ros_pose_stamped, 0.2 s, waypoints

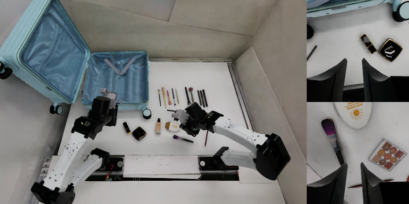R 166 -159 70, 21 33 -92, 88 -48 3, 25. L 198 249 188, 65 -11 -75, -17 -98 0, 28. Camera -168 40 965, 51 0 -86, -1 -100 0
right_pose: {position: {x: 0.1664, y: -0.1594, z: 0.0699}, orientation: {x: -0.841, y: -0.502, z: -0.179, w: 0.090}}
right_gripper: {position: 0.0248}
left_pose: {position: {x: 0.1980, y: 0.2488, z: 0.1877}, orientation: {x: 0.931, y: -0.083, z: 0.354, w: 0.030}}
left_gripper: {position: 0.0278}

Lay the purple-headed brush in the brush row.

right_pose: {position: {x: 0.1465, y: -0.1492, z: 0.0659}, orientation: {x: -0.782, y: -0.584, z: -0.177, w: 0.129}}
right_gripper: {position: 0.0249}
left_pose: {position: {x: 0.1973, y: 0.2496, z: 0.1874}, orientation: {x: 0.931, y: -0.081, z: 0.354, w: 0.032}}
left_gripper: {position: 0.0285}
